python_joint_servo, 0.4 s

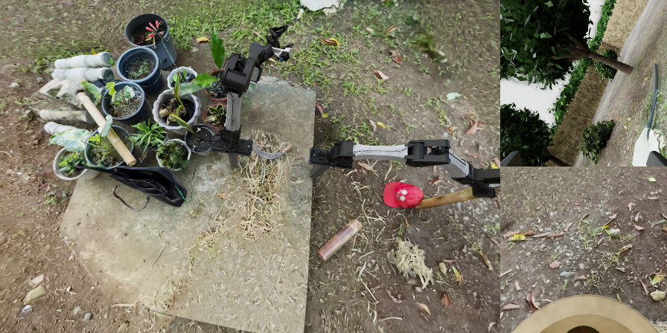R joints -96 152 122 4 1 -1, -77 -959 554, -11 -89 -45, -99 11 1, 53. L joints -12 112 53 77 36 59, 463 46 746, 62 -74 25, -11 -40 -91, 90. Camera -410 110 1578, 28 3 -96, 13 -99 1
right.servo_j([-1.676, 2.658, 2.126, 0.067, 0.014, -0.016])
right.gripper.move(0.053)
left.servo_j([-0.215, 1.949, 0.922, 1.341, 0.633, 1.024])
left.gripper.move(0.090)

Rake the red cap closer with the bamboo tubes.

right.servo_j([-1.668, 2.617, 2.112, 0.007, -0.001, -0.011])
right.gripper.move(0.012)
left.gripper.move(0.089)
